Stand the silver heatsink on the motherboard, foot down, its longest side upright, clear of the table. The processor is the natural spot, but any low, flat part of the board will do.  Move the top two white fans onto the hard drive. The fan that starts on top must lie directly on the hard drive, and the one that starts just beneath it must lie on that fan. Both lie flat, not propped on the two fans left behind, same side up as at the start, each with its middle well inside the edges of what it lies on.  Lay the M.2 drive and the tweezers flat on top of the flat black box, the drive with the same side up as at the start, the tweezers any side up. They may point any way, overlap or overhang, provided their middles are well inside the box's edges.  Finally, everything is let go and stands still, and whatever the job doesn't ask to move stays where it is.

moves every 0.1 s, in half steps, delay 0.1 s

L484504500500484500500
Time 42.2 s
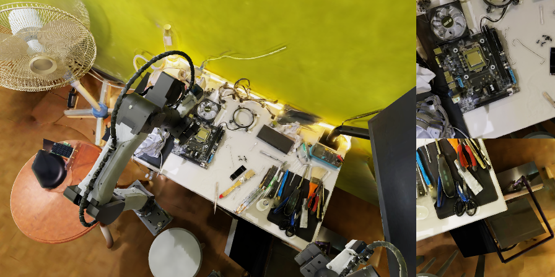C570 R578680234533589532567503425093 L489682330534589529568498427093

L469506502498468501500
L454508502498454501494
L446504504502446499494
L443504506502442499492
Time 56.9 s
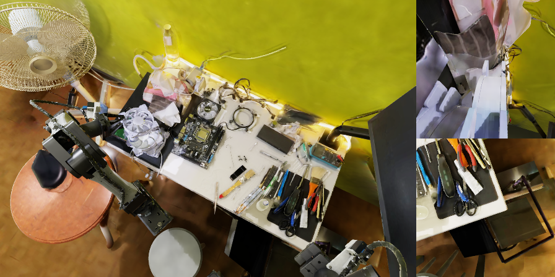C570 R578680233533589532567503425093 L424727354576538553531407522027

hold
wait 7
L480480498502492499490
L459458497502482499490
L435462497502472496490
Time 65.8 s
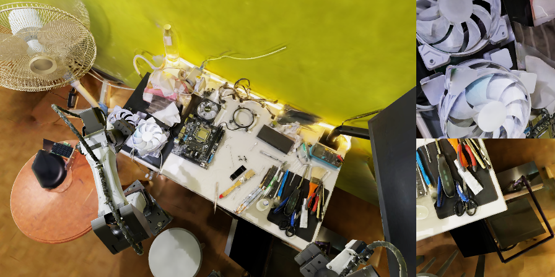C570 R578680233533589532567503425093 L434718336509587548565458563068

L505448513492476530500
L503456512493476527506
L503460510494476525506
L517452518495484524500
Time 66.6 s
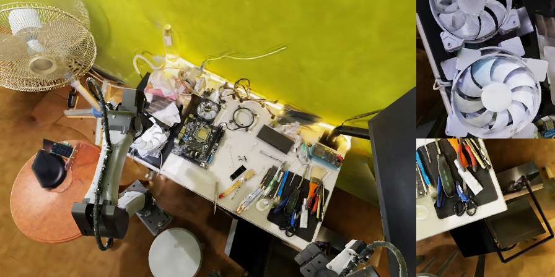C570 R578680233533589532567503425093 L442711335479593530570493571073

L513464522507490508500
L511466519507490508500
L514466520506490506500
L514466520506490506500
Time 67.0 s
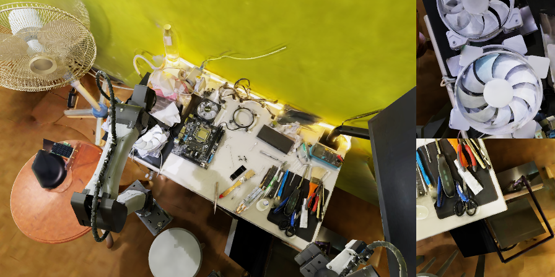C570 R578680233533589532567503425093 L444709335472593526570501571073

L510470520508490502500
L504474519511490498500
L501478518513490495500
L502478520513492495500
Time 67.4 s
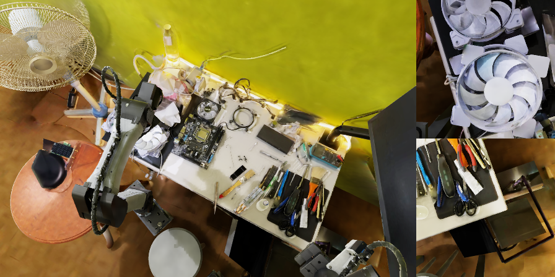C570 R578680233533589532567503425093 L445708336469592523570506572073

L504478523515494494500
L504478523515494494500
L505480520513494495500
L504488514510496497500
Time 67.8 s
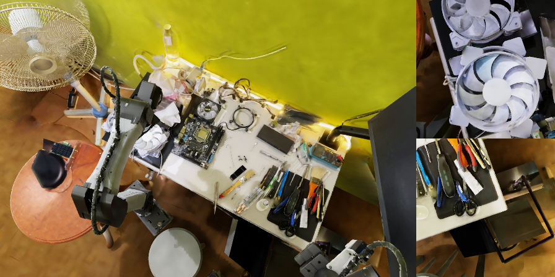C570 R578680233533589532567503425093 L446706336469592525568504573073

L503494510505498497500
L501498506
L502498503
hold
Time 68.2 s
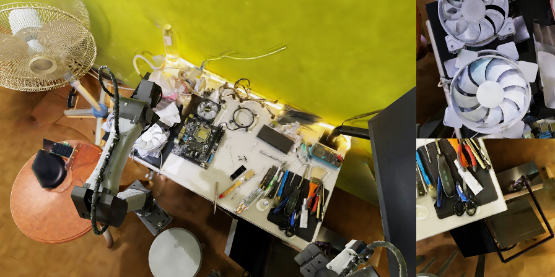C570 R578680233533589532567503425093 L446705338469591527567501574073

hold
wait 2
L514524485496506498500
L525548469494512494500
L535570453490516492500
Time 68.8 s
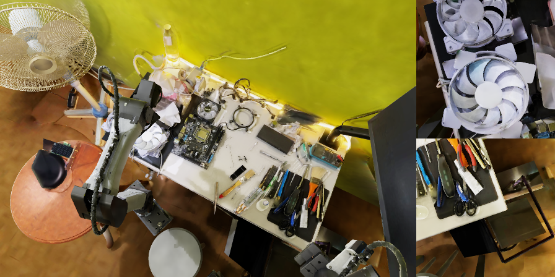C570 R578680233533589532567503425093 L446706338470591528568500573073

L532558456492514491500
L535554461494514490506
L536560460493514488506
L542574449490518487500
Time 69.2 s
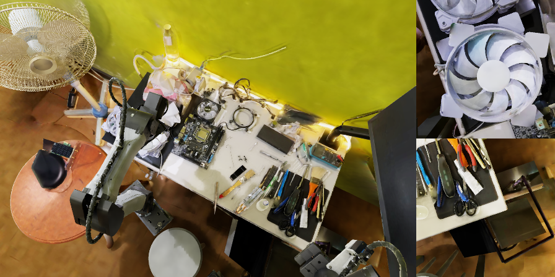C570 R578680233533589532567503425093 L451715332474593526573501568077

L534560456491514489500
L533560462494512490500
L532568464494512490500
L531576463491514489500
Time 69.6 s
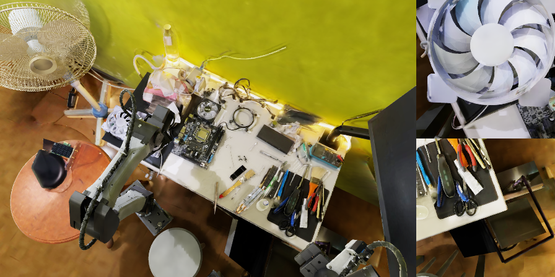C570 R578680233533589532567503425093 L456724325480595524579501562078

L517578478492510491500
L507578500498504492500
L494558522501500495500
L486538539500496496500
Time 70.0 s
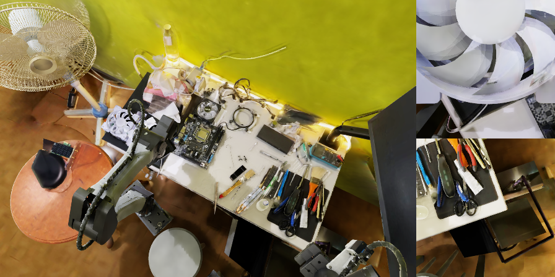C570 R578680233533589532567503425093 L457736323483596521581501559078

L485518553501482497500
L487510557501470497500
L488500565502460496500
L478498569505452497500
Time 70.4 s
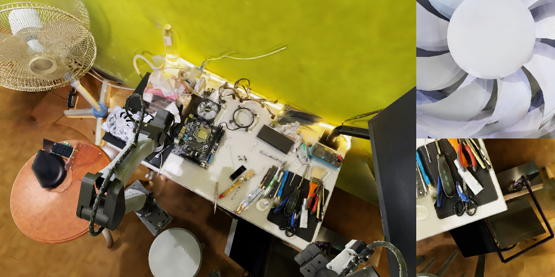C570 R578680233533589532567503425093 L455739330481597518574502568078

L464498565503452498500
L454500560502454499500
L445500552500460500500
L439502546501468502500
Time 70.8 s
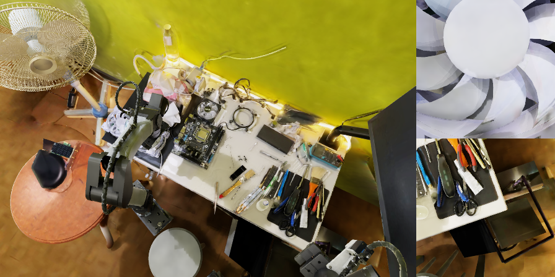C570 R578680233533589532567503425093 L449739342479597514555500584078

L440502536499480503500
L445504526498488501500
L454502520
L469504511
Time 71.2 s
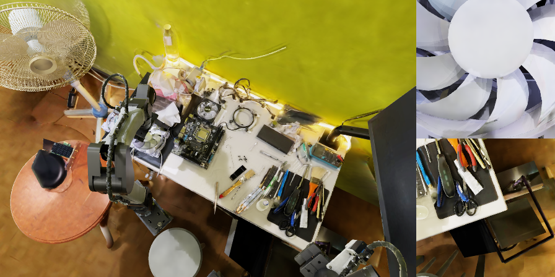C570 R578680233533589532567503425093 L440739348477597512543499591078

L476504507497506502500
L480504505497508502500
L478504506497508502500
L479504508498506501500
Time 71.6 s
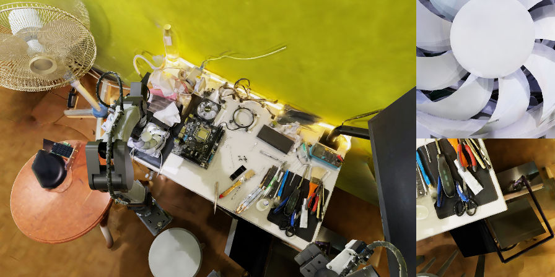C570 R578680233533589532567503425093 L436739350477596512543499590078

L481504507497508499500
L482504506497508499500
L482504506497506499500
L487504505497506499500
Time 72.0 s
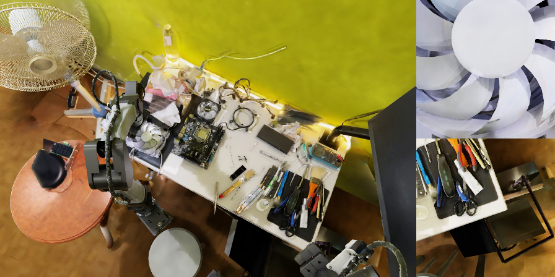C570 R578680233533589532567503425093 L432739351476596512544499590078

L493506504497506499500
L498506501
L500506500
L500504500
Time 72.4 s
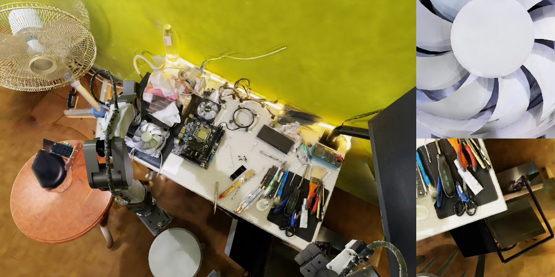C570 R578680233533589532567503425093 L431739352476596512545500589078

L500504500
L502504499
hold
hold
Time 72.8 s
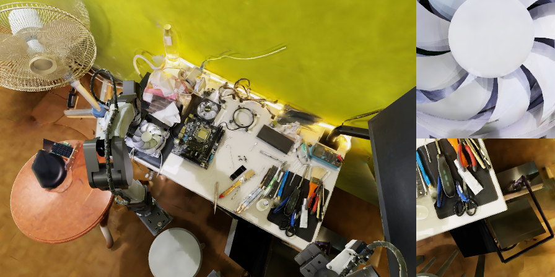C570 R578680233533589532567503425093 L431739352476596512546500589078

hold
L529466485499506498500
L555430472499512498500
L584402457497526499500
L604388445499538498500
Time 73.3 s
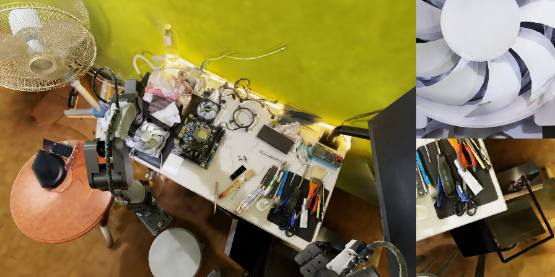C570 R578680233533589532567503425093 L435735352477597513551500586078

L594410435496538500500
L579438430491536501500
L567460432487532501500
L566468435488534503500
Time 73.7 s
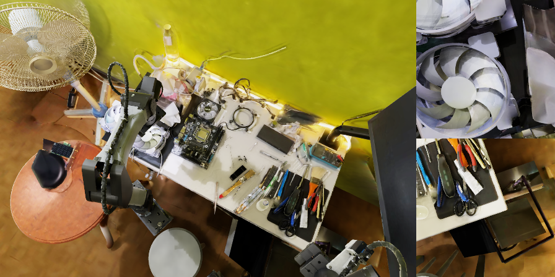C570 R578680233533589532567503425093 L451721346481596519568498573078

L570468437491536501500
L558472445496532500500
L557474443496532500500
L560476444496534500500
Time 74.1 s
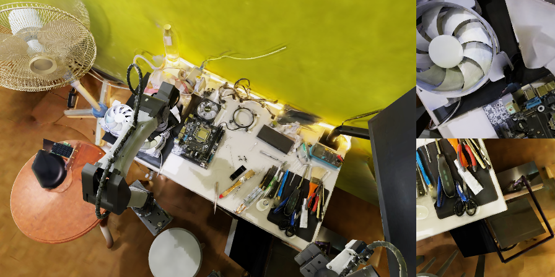C570 R578680233533589532567503425093 L462718339485597519581502559078

L557478447497532499500
L559478446497534499500
L560478444497534499500
L558478445497532499500
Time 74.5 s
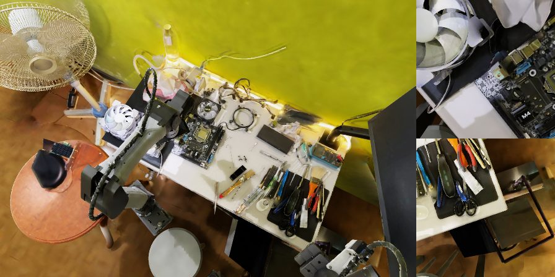C570 R578680233533589532567503425093 L473716332488597519590503542078

L557480443497532499500
L556480441497530499500
L556482441497530499500
L557484440497530499500
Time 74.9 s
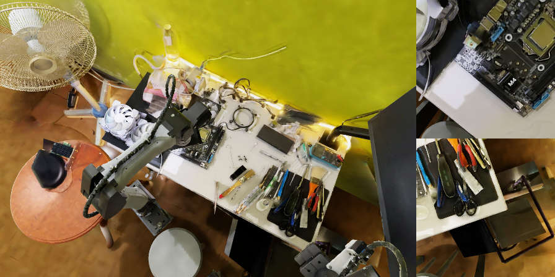C570 R578680233533589532567503425093 L484714325493598521597503523078

L556488438496530500500
L552492443494528501500
L553494440495530503494
L555494439495532503494
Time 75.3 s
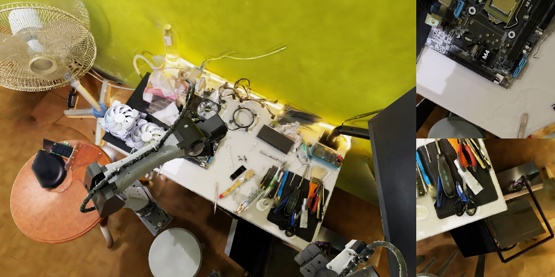C570 R578680233533589532567503425093 L495712316498598521600501504077

L546494445495528503500
L546494445495528503494
L547496442495532503494
L545496443495532503500
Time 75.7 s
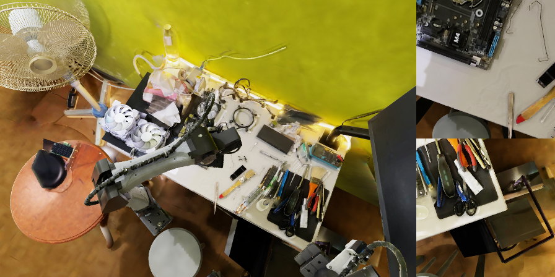C570 R578680233533589532567503425093 L505711308501598520599501487070

L549496438495534503494
L549496438495534503494
L548496439497532502500
L548498436498534504494
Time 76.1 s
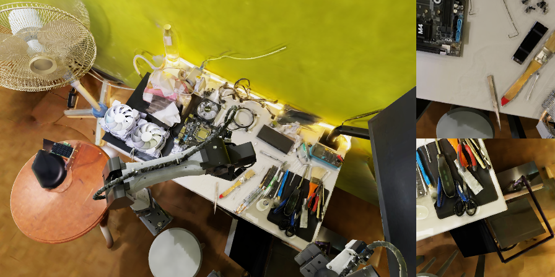C570 R578680233533589532567503425093 L515710299505598518595501469063

L551498437498536504494
L549496441498534504500
L549498438496536505494
L546498440496534505494
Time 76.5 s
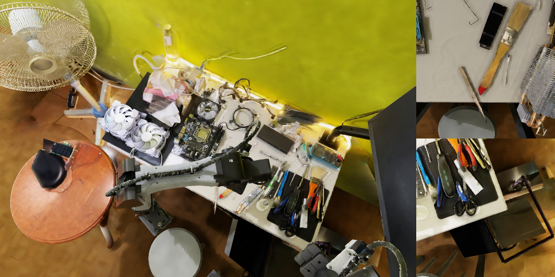C570 R578680233533589532567503425093 L525710290508598516588500452057

L544498441496534505500
L524500458498524504500
L516500465498520504494
L513498467498518504494
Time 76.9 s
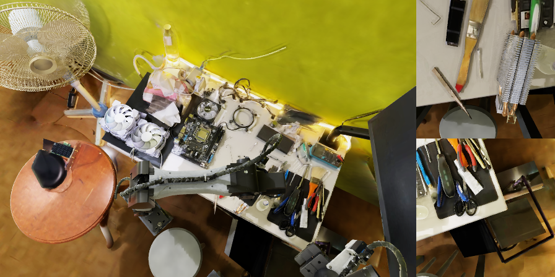C570 R578680233533589532567503425093 L533710283511599513579499439051

L517496466498518504500
L516500467499518505500
L507502473499514505500
L505502476499512505500
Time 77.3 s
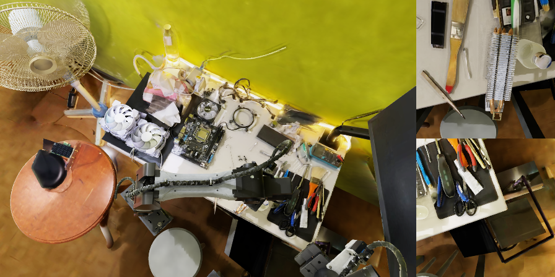C570 R578680233533589532567503425093 L537709279512599511574499433047

L503500477499512505500
L504500479499510505500
L503502477500510504500
L499502479499510505500
